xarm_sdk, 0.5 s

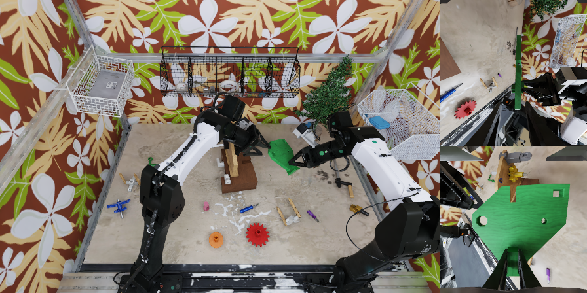R 339 -173 236, 21 65 -73, 52 -70 -48, 16. L 371 -70 266, -1 -81 -58, 5 -58 81, 34. Camera -125 85 874, 64 -1 -77, -1 -100 0
right.set_servo_cartesian([338.7, -172.9, 236.1, -146.3, -29.1, 18.3])
right.set_gripper_position(151)
left.set_servo_cartesian([371.0, -69.5, 266.0, 125.7, 2.6, 1.0])
left.set_gripper_position(321)

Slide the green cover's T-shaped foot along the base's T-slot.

right.set_servo_cartesian([337.6, -174.5, 231.3, -146.7, -27.9, 18.5])
right.set_gripper_position(0)
left.set_servo_cartesian([370.5, -71.6, 278.7, 123.6, 1.4, 0.4])
left.set_gripper_position(318)
